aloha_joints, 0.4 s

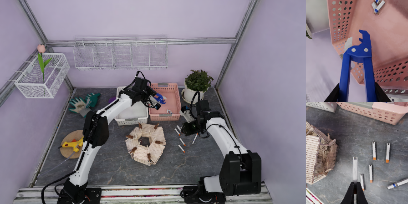R joints 3 79 59 -53 -24 -15, 283 -221 122, 25 43 -87, 40 -86 -32, 6. L joints -33 139 127 -27 8 111, 542 -66 133, 57 -53 -63, -29 59 -75, 48. Camera -136 -53 874, 64 -1 -77, -2 -100 0
[-0.574, 2.430, 2.215, -0.479, 0.139, 1.937, 0.51, 0.048, 1.375, 1.027, -0.926, -0.425, -0.264, 0.06]

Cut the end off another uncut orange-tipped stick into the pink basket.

[-0.575, 2.429, 2.204, -0.460, 0.123, 1.937, 0.50, -0.046, 1.201, 0.780, -0.821, -0.373, -0.446, 0.00]
